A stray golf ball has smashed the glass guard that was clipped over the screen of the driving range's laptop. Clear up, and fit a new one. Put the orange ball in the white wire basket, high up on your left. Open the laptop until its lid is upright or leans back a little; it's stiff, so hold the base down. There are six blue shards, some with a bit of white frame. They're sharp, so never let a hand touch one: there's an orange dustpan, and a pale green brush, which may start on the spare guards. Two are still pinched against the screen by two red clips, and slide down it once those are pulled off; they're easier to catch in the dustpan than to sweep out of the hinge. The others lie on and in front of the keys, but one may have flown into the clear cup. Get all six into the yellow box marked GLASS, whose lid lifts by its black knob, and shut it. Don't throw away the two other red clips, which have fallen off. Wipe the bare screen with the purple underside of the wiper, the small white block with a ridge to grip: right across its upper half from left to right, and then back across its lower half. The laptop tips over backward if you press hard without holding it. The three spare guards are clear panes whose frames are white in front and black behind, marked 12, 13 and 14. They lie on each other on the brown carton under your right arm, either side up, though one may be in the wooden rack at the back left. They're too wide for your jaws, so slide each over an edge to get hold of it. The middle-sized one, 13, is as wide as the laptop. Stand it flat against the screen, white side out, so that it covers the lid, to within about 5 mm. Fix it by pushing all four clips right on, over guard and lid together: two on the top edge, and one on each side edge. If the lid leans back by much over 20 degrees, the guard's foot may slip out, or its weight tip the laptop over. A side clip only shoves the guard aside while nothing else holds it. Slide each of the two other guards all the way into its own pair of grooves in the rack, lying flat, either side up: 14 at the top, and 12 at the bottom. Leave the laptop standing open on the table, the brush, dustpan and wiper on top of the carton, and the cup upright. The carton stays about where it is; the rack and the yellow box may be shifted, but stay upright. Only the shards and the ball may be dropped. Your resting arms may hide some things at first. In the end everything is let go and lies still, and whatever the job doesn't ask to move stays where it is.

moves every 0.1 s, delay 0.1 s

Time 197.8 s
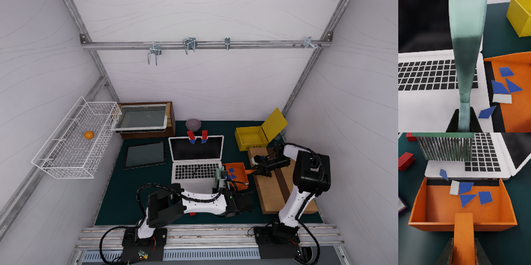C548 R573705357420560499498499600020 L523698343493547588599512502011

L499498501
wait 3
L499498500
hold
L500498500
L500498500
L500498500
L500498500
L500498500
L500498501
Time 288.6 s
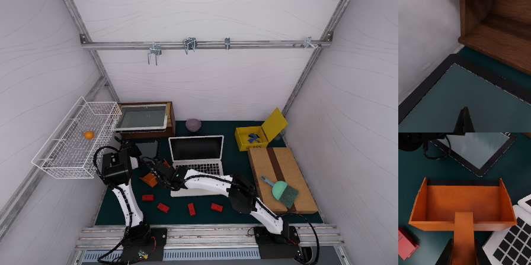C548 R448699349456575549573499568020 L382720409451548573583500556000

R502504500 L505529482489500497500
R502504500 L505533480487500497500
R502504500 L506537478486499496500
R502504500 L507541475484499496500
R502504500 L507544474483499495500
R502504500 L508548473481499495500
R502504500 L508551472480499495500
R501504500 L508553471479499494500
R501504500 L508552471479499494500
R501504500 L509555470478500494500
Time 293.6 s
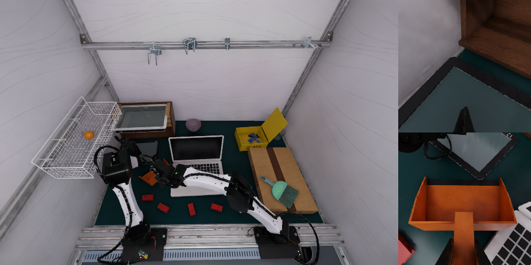C548 R447699352455576548572499569020 L381720410449547572582500557000

R490500515503499505490 L513563464476500493500
R489501516503499505490 L513562464476501492500
R491502517503499505490 L514563464476501492500
R492504518504500505490 L514563464476501492500
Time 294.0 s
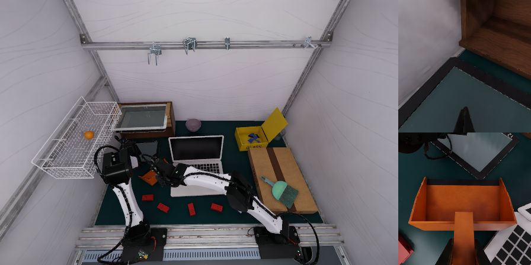C548 R447699353455576547571499571020 L381720411449547572582500557000

R493506519504501504490 L513563463476501492500
R494507520504502504490 L513563463476501492500
R494507518504502504490 L513563463476501492500
R494506517503502504490 L513563463475501492500
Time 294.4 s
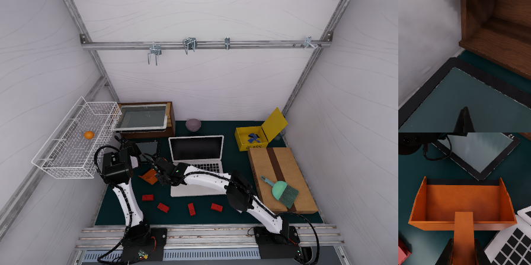C548 R447699354454575547570499571021 L381719411449547572582500557000

R495506516503502503490 L514563463475501492500
R495506515503502503490 L514563463475501492500
R495506515503502503490 L513563463475501492500
R495506515503502503490 L513563463475501492500
R495506515503502503490 L514563463475501492500
R495506515503502503490 L514563463475501492500
R494503515503502503490 L514563463475501492500
R494500514503501503490 L513563463475501492500
R493499517503501504490 L513563463475501492500
R492499519504501505490 L514563463475501492500
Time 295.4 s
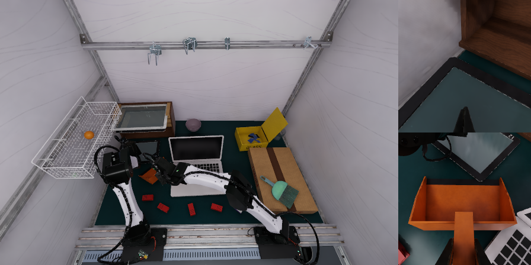C548 R447699355454575546570498572021 L381719411449547572582500557000

R491499520504501505490 L514563463475501492500
R491499522505501506490 L514563462475501492500
R491498524505501506490 L514563462475501492500
R491498523505501506490 L514563462475501492500
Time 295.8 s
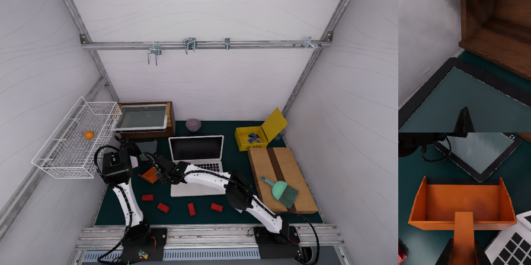C548 R447700356453575546569498573021 L381719411449547572582500557000

R491498524505501507490 L514563462476501492500
R490499525506502507490 L514563462475501492500
R490498524505502507490 L514563462475501492500
R490499525505503507490 L514563462475500492500
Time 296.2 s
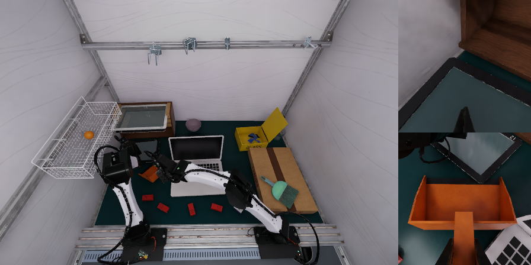C548 R447700358452575546568498574021 L381719411449546573582500557000

R491499525505503507490 L514563462475500492500
R492499524505503506490 L514564462475501492500
R493497521505503506490 L514563462475501492500
R493495519505503506490 L514563462475501492500
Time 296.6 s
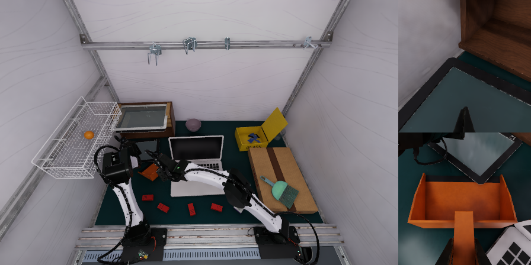C548 R447702360451574546568498574021 L381719411449546573582500557000

R493495518505503506490 L514564461475500492500
R493495517504503506490 L514563461475500492500
R493495517504503506490 L514564461475500492500
R493494517504503506490 L514564462475501492500
R493494517504503506490 L514564462475501492500
R493494517505503506490 L514564462475501492500
R496497510502502503490 L512554466479501493500
R499499502500500499490 L511544470484501495500
R499497502 L509531476488501497500
R498495502 L507518482492501498500
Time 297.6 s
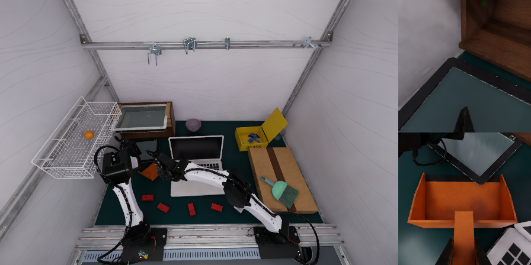C548 R447702360452574546568498574020 L381719411449544574582499557000

R498495502 L507513484493501497500
R498495503 L507508486494501496500
R498495502 L511495482497500494500
R498495502 L514482478499500492500
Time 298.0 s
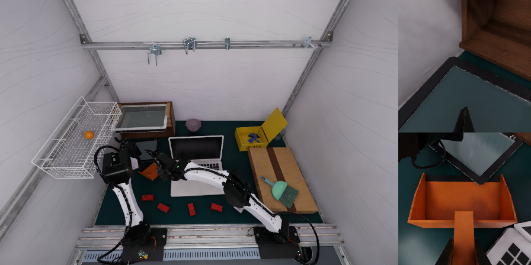C548 R446702361452575546567498574020 L381719409450545574582499557000

R498495503 L515476476506497485514
R498495503 L513469481515495480508
R498496502 L510468484522491476510
R498496502 L508470484526489472500
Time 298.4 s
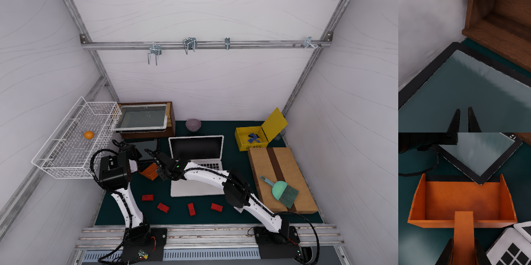C548 R446701361452575546567498574020 L386718401455551574578482560008

R499497502 L508470485527488470511
R499497502 L508467487529488470508
R499497502 L508464488530487469511
R499497502 L508465488530487469507
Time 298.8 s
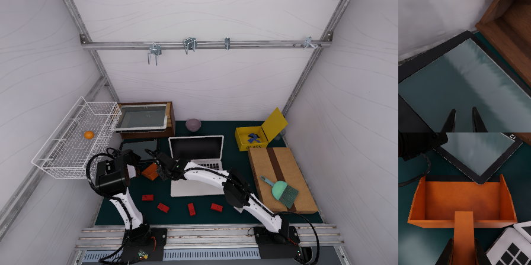C548 R446701361452575546567498574020 L389718393460551577559450563022

R499497502 L508465488529487469511
R499497502 L507465488529488469508
R499498502 L507465487528488468511
R499497502 L507466487527488468507
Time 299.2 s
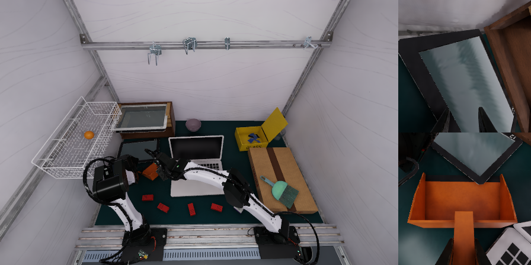C548 R446701361452575546567498574020 L392717387465548580529424558036

R499498502 L507467487526488468505
R499498502 L507468486526489469500
R499498501 L504470487523490473500
R499498501 L502472489520490477500
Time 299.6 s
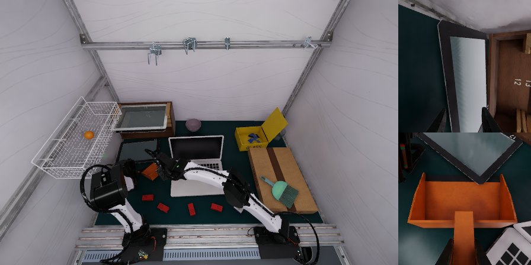C548 R446701361452575546567498574020 L394715380468545583494411546040

R499498501 L501472496516493485500
R499498501 L500473500513495491500
R499498501 L499476502511497496500
R499498501 L499478502509498499500
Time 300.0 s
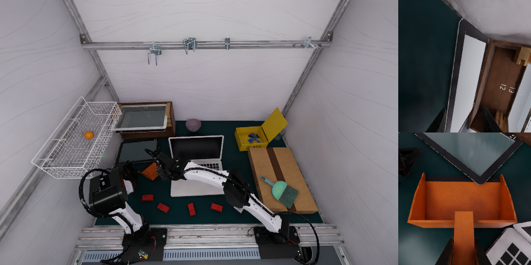C548 R446701361452575546567498574020 L395713379469544584478410538040

R499498501 L499479502508499501500
R499498501 L499479502507499502500
R499498501 L499479502507500502500
R499498501 L499481502506500502500
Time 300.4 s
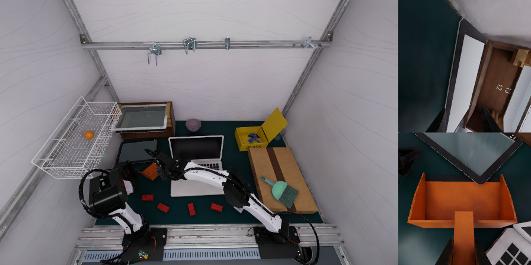C548 R446701361452575546567498574020 L395711379468541585477409535040

R499498501 L499487502504500502500
R499498501 L499495501
R499498501
R499498501
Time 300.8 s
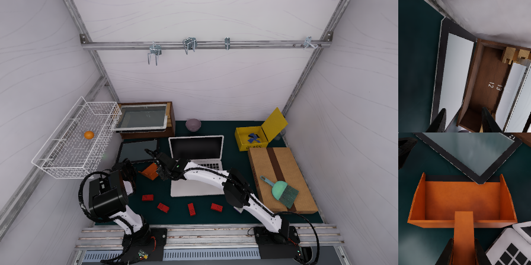C548 R447701361453575546567497574020 L394707379468537587478408531040

R499498500
R498498500
R498499500
R498499500
R498498500
R499498500
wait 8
R499495499500498502490
R500491500501497502490
R501488500502496503490
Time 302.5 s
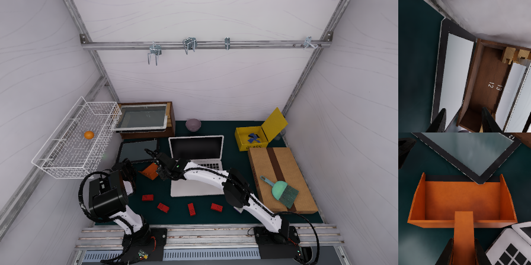C548 R446701361453575547568497574020 L394707379468537587478408531040

R502483499502496503490
R504479499502495502490
R505474499502495502490
R505474498502496502490
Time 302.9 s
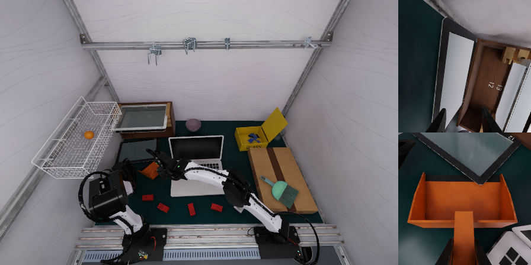C548 R447702362451574547567497575020 L394707379468537587479408531040

R504474497502497502490
R502475496502497502490
R502475496502497502490
R502475496502497502490
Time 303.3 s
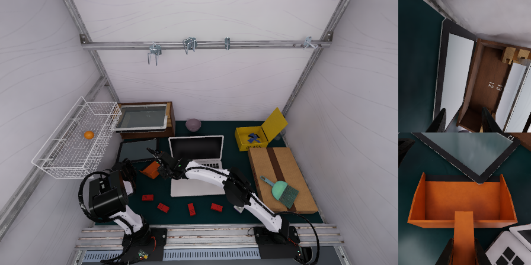C548 R447702363451574546566497575020 L394707379468537587479408531040

R501475496502497503490
R501476496501498503490
R498478497501498504490
R495481499501499505490
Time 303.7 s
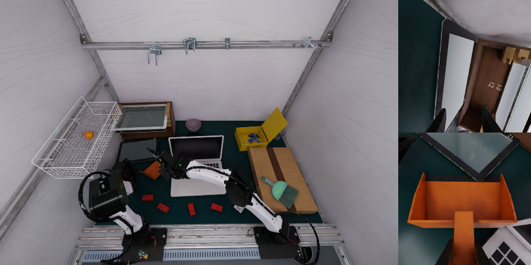C548 R449699362452575546565495576020 L394707379468537587479408532040

R494487500501499505490
R494493501501500504490
R495496501
R495497501
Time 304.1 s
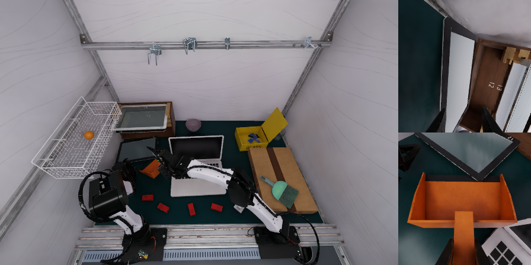C548 R449696361450573546564496576020 L394707379468537587479408532040

R496498501
R497499500
hold
hold
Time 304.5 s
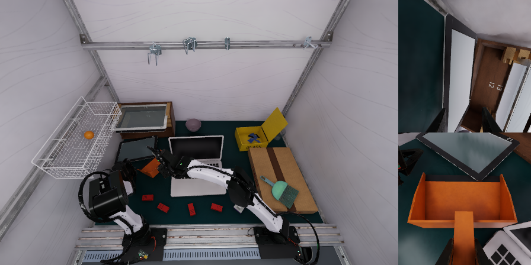C548 R448696362449572546564497576020 L394707379468537587478408532040

hold
hold
hold
hold
L499498507504501507511
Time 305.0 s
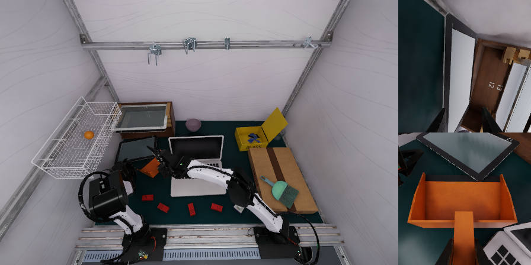C548 R448696362448572547564497576020 L394707379468537587478408532040

L498495513508501515511
L498500516507502515510
L498497515507502513505
L498491514507501510500
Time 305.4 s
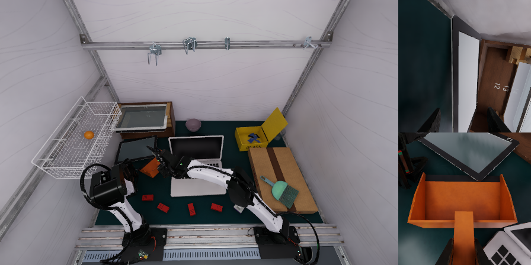C548 R448696362448572547565497576020 L394714381467536587486407533055

L498487513507501508500
L498488513507501506500
L497490512506500504500
L498491510506500503500
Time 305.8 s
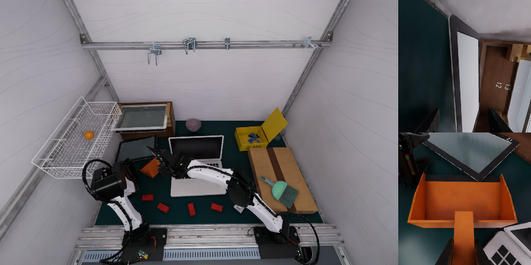C548 R448696362448572547565497576020 L393715383466533588490406531055

L498493508505500502500
L499494508504500501500
L499497507504500501500
L499495507504500501500
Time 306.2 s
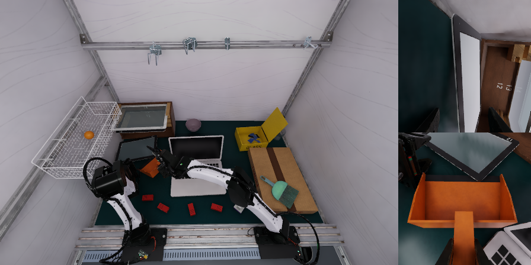C548 R448696362448572547565497576020 L393716383466532588490405531055

L499495506503500500500
L500495505
L500495505
L500495505
L500495505
L500495504
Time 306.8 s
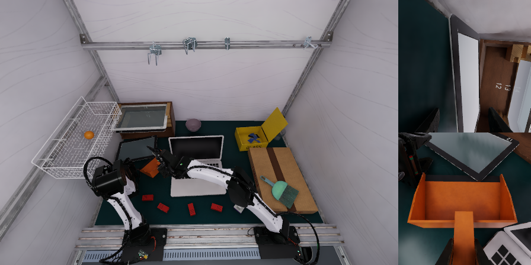C548 R448696362448572547565497576020 L392715384466531589491405529055

L501497503
L501498502
L501498501
hold
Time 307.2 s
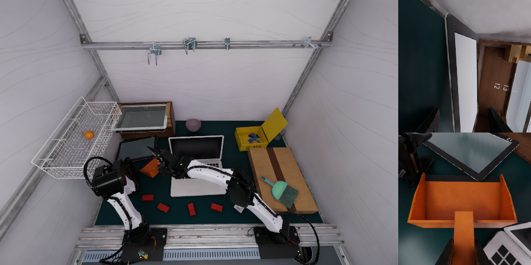C548 R448696362448572547565497576020 L392715385466530589490405529055

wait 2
L500500503
L499501505
L499505507
L499510506498499499500
L498512506497499499500
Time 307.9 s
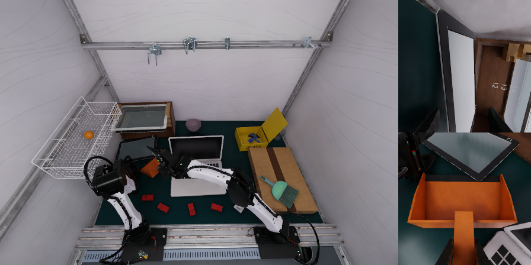C548 R448696362448572547565497576020 L393715387466530589490404528055

L496508507
L495506508
L495507507
L496508506
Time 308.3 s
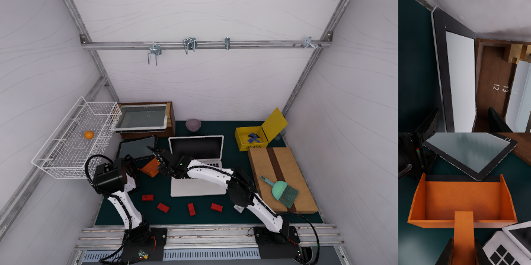C548 R448696363449572548565496575020 L392715390466529589490404528055

L496507506
L497507505499500499500
L498506505
L498505505500500500500
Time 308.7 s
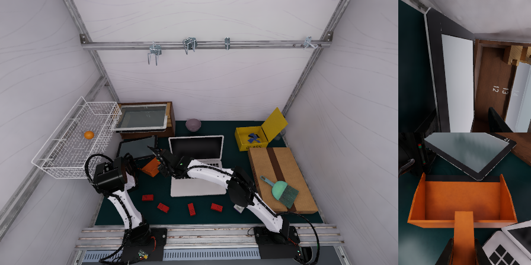C548 R448696363449572548565496576020 L390715392466530589490404528055

L498503506
L498503504
L499503502
L500505500
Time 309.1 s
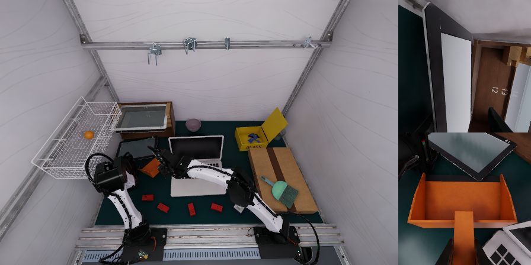C548 R448696362449572546565497576020 L390714394466529590491404527055

L500506500
L500506500
L500506500
L500505500
L500502500
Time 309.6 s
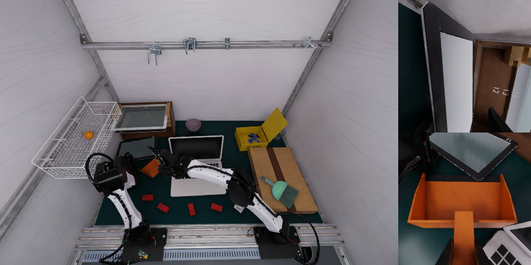C548 R448696362449572546565497576020 L390715393466530589490405528055

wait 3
L499499502501500501500
L498499505
L498498505502500502493
L499496504502500502493
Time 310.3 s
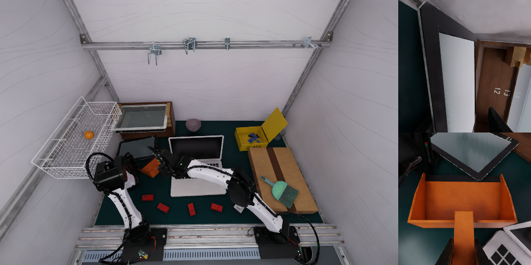C548 R448696362449572546565497576020 L390716395466529589490404528053

L499496501502500502486
L499494501503500502490
L498493501504500502485
L498493501504500502490
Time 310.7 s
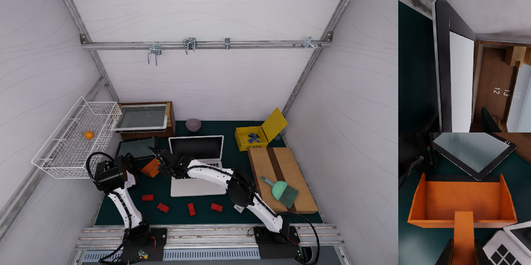C548 R448696362449572546565497576020 L390716395466529590491404527035

L499492501504500503486
L499492501504500503490
L499492501504500502485
L499493501504500502490
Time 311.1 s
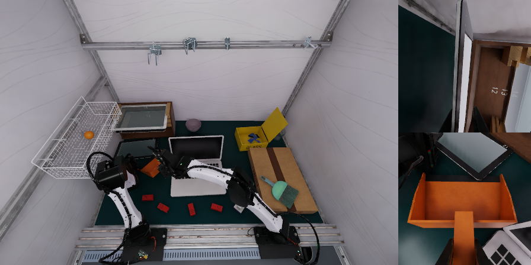C548 R448696362449572547565497576020 L389715395466526590492404525016

L499492501504500502492
L499491501505500503500
L499492501504500503500
L499492501504500502500
